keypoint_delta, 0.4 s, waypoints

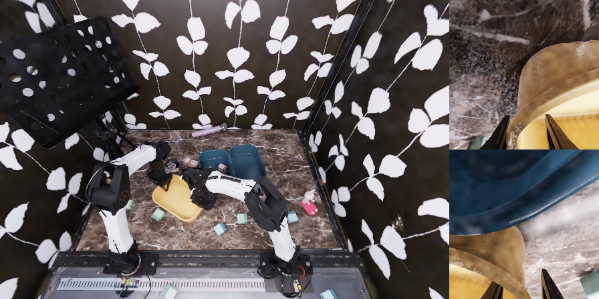R -96 828 347, -14 99 -2, 88 12 -46, 39. L -297 829 443, -3 98 -19, 84 -8 -54, 40. Camera 875, 0 77 64, 100 0 0

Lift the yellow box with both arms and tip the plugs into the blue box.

R506479498506503498515498494 L495477502506501499497501501
